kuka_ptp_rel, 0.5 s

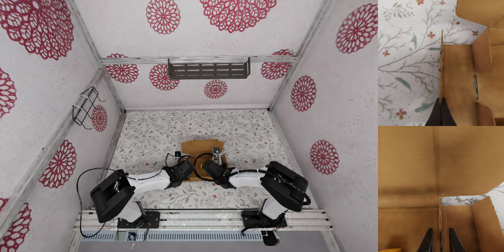R joints 54 94 37 2 40 41, 290 -92 46, 79 -2 -61, -1 -100 2, 21. L joints -53 86 39 -19 -27 -48, 241 110 42, 59 -1 -80, 0 -100 2, 2. Camera -126 41 891, 63 1 -78, -1 -100 -2

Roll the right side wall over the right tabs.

R: PTP_REL {A1 2.65, A2 -3.67, A3 0.16, A4 -5.64, A5 1.52, A6 2.79}
R: GRIP(22.0)
L: GRIP(0.0)
